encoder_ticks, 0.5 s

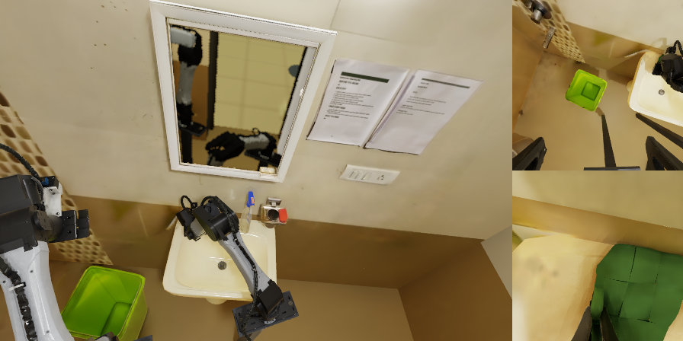R joints 24 156 81 12 22 27, 475 -87 7, 55 -17 -82, -18 -98 8, 9. L joints 12 76 99 -83 6 12, 275 269 519, 50 0 -86, -3 -100 -2, 93. Camera -146 18 1177, 57 -32 -75, -31 -94 16
2324,3818,2972,2190,2302,2360,9,2181,2912,3174,1100,2112,2187,93

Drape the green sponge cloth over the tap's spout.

2394,3631,2850,1990,2349,2467,0,2181,2912,3174,1100,2112,2187,93
